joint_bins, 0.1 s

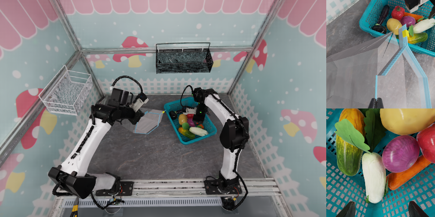R joints 16 115 107 -81 0 -52, 369 -200 132, 0 0 -100, 93 -38 1, 63. L joints -20 77 88 -61 18 23, 302 142 299, 47 -50 -72, -74 -67 -3, 1. Camera -132 34 876, 63 -1 -77, -1 -100 0

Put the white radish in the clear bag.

128 127 108 144 128 127 171 128 128 128 128 128 128 0
